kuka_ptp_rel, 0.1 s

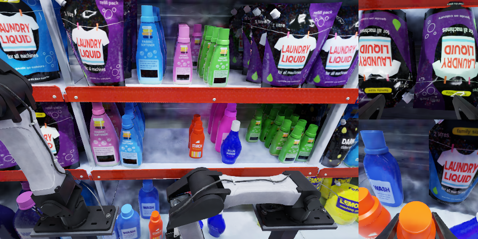R joints 97 171 68 38 78 64, 120 31 -187, 96 19 -18, 20 -98 2, 42. L joints 95 94 82 -87 56 -78, 110 588 225, 83 -1 -56, 2 100 0, 92. Camera -326 40 519, 87 -3 -49, -3 -100 1

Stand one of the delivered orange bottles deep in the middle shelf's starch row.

R: PTP_REL {A1 0.91, A2 -2.85, A3 -2.05, A4 0.51, A5 -0.20, A6 -1.20}
R: GRIP(0.0)
